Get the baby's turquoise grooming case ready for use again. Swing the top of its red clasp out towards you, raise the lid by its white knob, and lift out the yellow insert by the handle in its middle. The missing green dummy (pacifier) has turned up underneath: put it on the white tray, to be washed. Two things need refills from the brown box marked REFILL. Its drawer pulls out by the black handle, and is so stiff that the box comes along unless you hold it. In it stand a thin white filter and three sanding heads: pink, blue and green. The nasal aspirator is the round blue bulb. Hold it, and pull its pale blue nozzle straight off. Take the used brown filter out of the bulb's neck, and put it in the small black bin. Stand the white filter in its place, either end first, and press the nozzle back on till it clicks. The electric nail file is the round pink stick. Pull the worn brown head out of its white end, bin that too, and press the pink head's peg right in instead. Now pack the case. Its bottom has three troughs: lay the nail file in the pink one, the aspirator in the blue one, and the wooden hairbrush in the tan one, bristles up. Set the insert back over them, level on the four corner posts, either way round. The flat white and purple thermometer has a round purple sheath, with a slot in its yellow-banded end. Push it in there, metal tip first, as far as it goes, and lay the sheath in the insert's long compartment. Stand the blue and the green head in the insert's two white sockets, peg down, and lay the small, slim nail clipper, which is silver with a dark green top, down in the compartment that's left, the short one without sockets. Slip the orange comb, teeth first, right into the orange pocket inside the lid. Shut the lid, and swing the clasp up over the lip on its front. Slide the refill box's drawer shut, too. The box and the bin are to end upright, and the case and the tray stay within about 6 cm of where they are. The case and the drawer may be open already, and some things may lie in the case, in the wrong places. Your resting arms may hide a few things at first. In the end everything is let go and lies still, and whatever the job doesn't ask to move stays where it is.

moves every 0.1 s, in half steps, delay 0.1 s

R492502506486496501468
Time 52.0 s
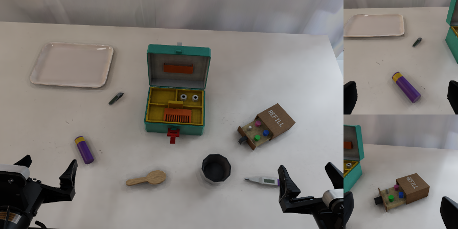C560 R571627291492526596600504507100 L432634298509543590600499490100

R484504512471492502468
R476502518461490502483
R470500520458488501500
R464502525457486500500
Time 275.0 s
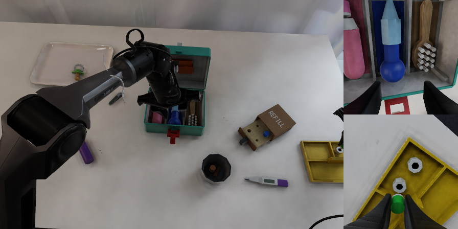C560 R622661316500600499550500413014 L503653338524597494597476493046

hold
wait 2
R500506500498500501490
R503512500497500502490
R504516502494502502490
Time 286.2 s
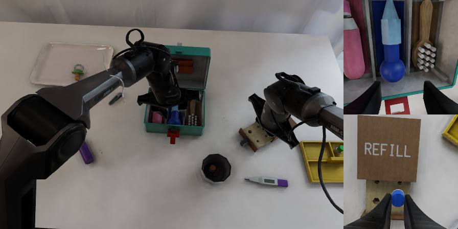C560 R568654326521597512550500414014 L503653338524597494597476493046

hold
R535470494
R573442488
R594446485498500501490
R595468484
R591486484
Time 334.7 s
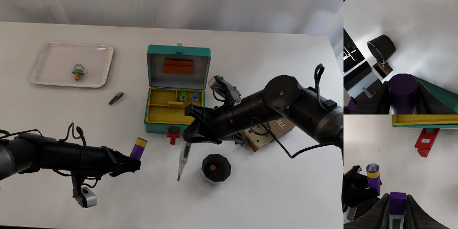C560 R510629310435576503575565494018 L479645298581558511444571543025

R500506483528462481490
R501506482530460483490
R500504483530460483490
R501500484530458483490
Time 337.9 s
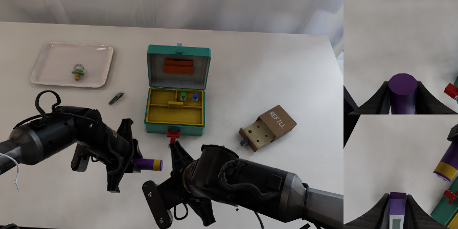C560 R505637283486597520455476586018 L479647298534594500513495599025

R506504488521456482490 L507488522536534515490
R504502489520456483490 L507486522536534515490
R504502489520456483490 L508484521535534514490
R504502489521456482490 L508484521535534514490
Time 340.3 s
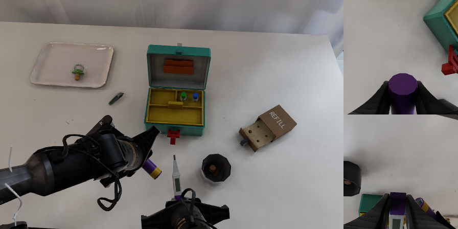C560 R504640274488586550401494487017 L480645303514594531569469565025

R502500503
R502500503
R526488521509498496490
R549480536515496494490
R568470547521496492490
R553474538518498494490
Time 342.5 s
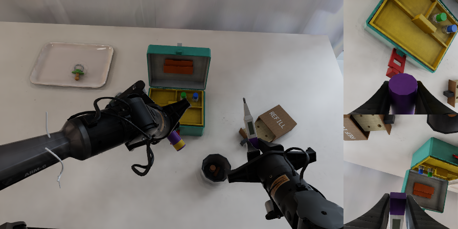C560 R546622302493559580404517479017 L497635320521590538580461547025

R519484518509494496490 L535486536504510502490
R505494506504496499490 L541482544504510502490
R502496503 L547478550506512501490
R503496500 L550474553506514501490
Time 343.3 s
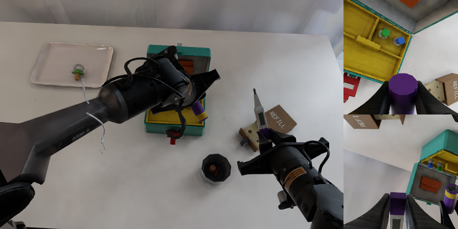C560 R550620306492555583405520478017 L513626336528586543586458530025

L522494523501506502490
L522494523501506502490
L520494520
L518496517500504500490
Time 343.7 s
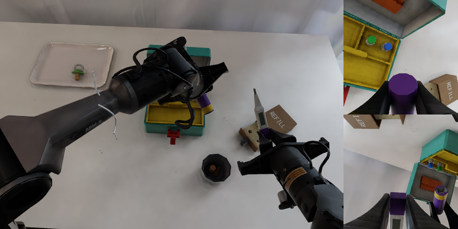C560 R550620306492555583405520478017 L517624340529585543587457525025

L515498514
L512498513
L511498512497502500490
L511498512498502501490
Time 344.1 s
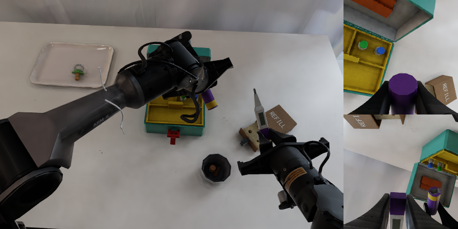C560 R550620306492555583405520478017 L519623342530585544587457522025

L510500510
L506502505
L504504502
L503506500
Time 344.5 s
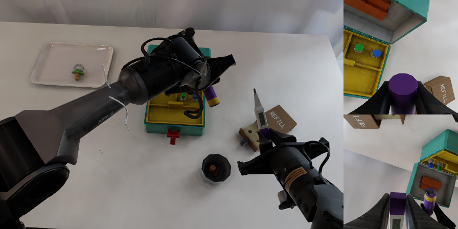C560 R550620306492555583405520478017 L520622344530585544588457521025

L503506500
L503506500
L503504500
hold
hold
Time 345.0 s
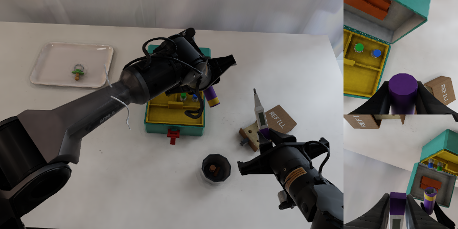C560 R550620306492555583405520478017 L520623344530585543588458522025

hold
hold
hold
R493528500498502491490
R486558498497502482490
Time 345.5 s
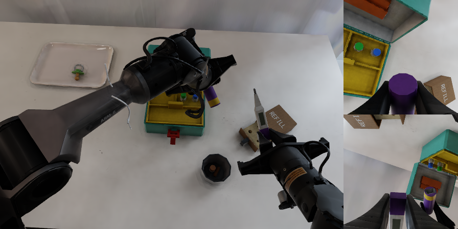C560 R550620306492554583405520478017 L521623344530585543588458522025

R486556498497502482490
R487564500496504481490
R484568499496506478490
R487560500496506481490
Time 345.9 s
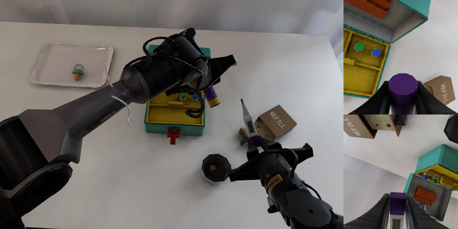C560 R546629305496557582407528477017 L521623344530585543588458522025

R489556498497504482490
R492550499498504484490
R493546500500504483490
R496538501499504486490
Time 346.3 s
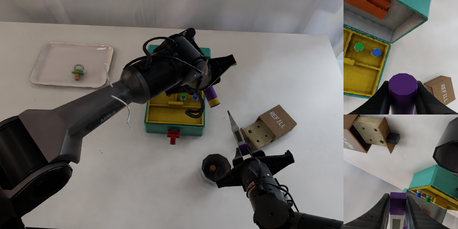C560 R543640304503560580410536477017 L521623344530585543588458522025

R498528501500504487490
R498514507501502492490
R497504512502502493490
R495498516502502493490
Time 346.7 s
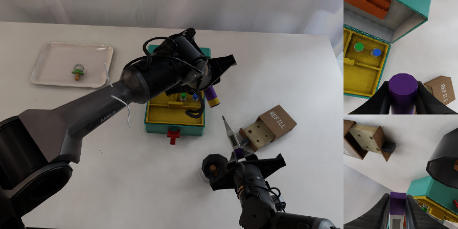C560 R542644304506561579412540477017 L521623344530585543588458522025

R490496517
R490494520
R490494520
R494496515
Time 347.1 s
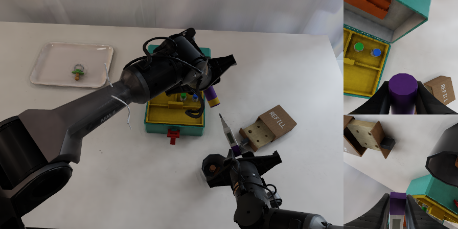C560 R540644306507560580412541477017 L521623344530585543588458522025

R496498508
R499500506
R499500506
R499500506
R499500506
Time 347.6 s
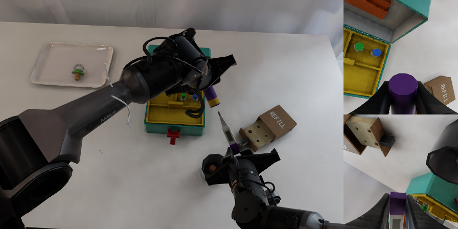C560 R540644307508560580412542477017 L521623344530585543588458522026

R498498504
hold
hold
hold
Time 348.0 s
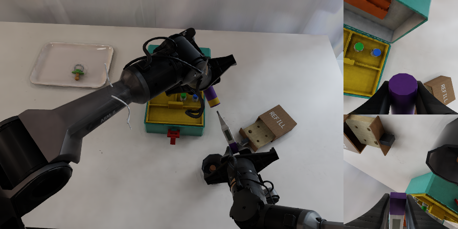C560 R539644308508560580412542477017 L521623344530585543588458522026

hold
R502498506499502498490
R502498513
R502498513
R497498510
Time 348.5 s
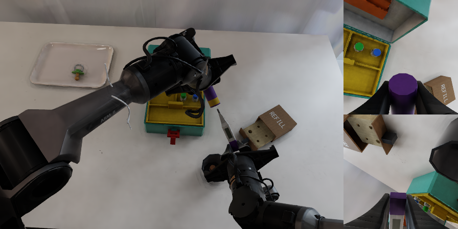C560 R540643309509559580413543478018 L521623344530585543588458522026

R493496510
R490496510
R490496510
R490494510
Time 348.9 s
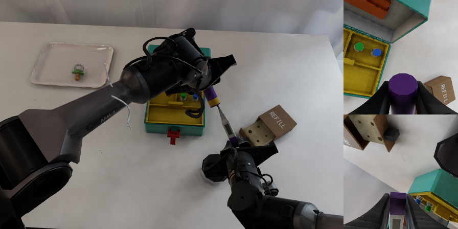C560 R540642311510559580413544479018 L521623344530585543588458522026

R490496507
R489496508
R489496508
R490496507
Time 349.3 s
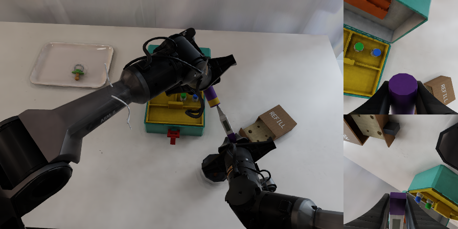C560 R538641313510559580413544478018 L521623344530585543588458522026

R490496507
R492496509
R493496508
R494500502
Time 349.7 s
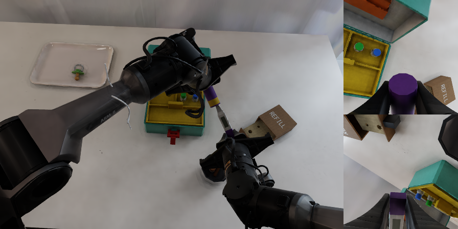C560 R537640315510559580413544478017 L521623344530585543588458522026

R496502498
R496504498
R496504498
R496504498
R498502497
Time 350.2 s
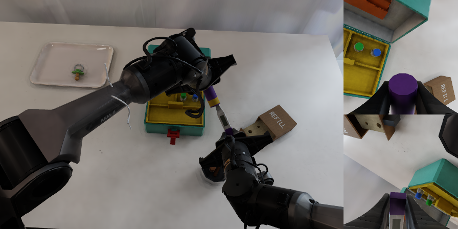C560 R537640316510559580413544478017 L521623344530585543588458522026

hold
hold
hold
hold
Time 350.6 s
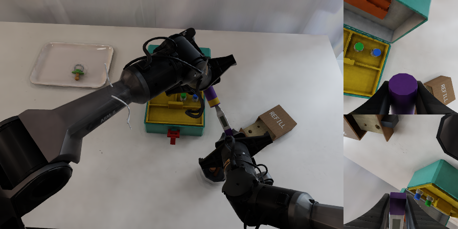C560 R537640315509560579413543478018 L521623344530585543588458522026

R491488514
R483478528
R479472538
R477474540
R479476538
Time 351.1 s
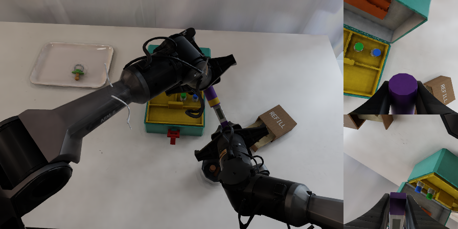C560 R534636320509560580412543477018 L521623344530585543588458522026

R482476536
R484478532
R484478529
R492486519
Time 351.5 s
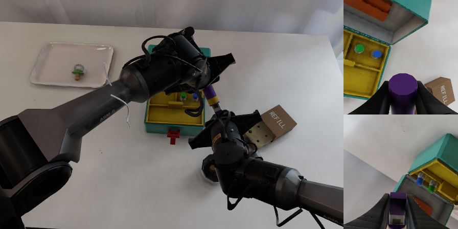C560 R530633325509560579413543477018 L520623345530585543588458523026

R497492510
R499494506 L502502496
R499494506 L502502496
R499494506 L502502496
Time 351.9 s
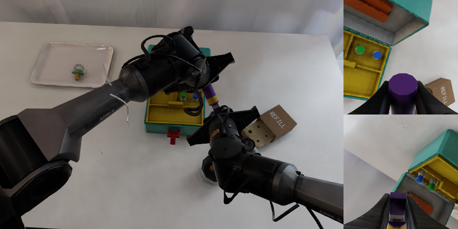C560 R530632326509561579413543477018 L520623345530585543588458523026

R499494506 L502502496
R499494506 L502502496
R499494506 L502502496
R501494504 L502502496
R501494504 L502502496
R500496503 L502502496
R500496503 L501504494
R500496503 L501502494
R500496503 L501502494
L499502496
L499502496
L499504496500502500523
L499504496500502500523
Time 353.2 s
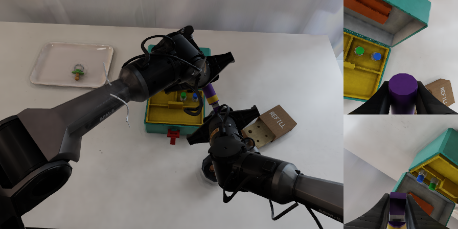C560 R530632327509561579413543477018 L520622345530585544588457522027

L500502497500502500518
R501508492 L497488510
R503512490 L493484518
R503512490 L495486516
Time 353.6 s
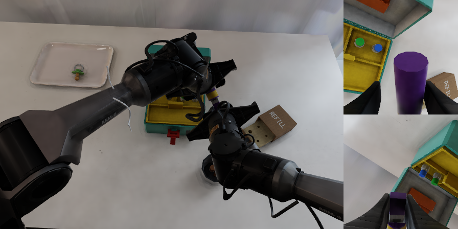C560 R529630328509559580412543478018 L521625342530586541589459521047

R503512490 L495486514
R502510493 L486464498
R501506494 L477442482
R500504497 L475438474
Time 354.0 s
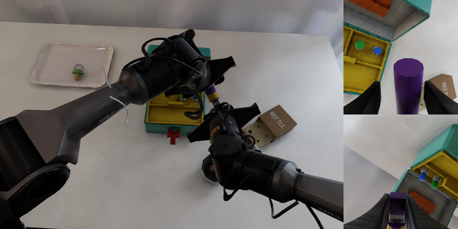C560 R530631328510560580413544478018 L520622343531585542588457522047

R494504499500508507490 L452470483498510507500
R487504502502516516490 L433504498497520512500
R484504505503520520490 L425526504495524516500
R482500509504522522490 L424542509495524516500
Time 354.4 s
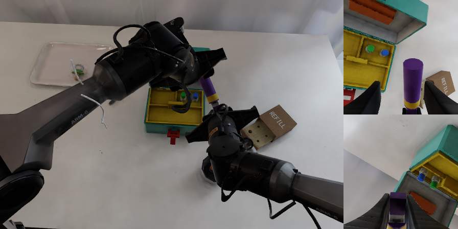C560 R529632327510560579410539482018 L512615342531585542590460516047

R480498510504522522490 L430546513496526515500
R480498510504522522490 L429546516496528515500
R484498509504516515490 L454532512499520508500
R486498508504516515490 L455530514499520508500
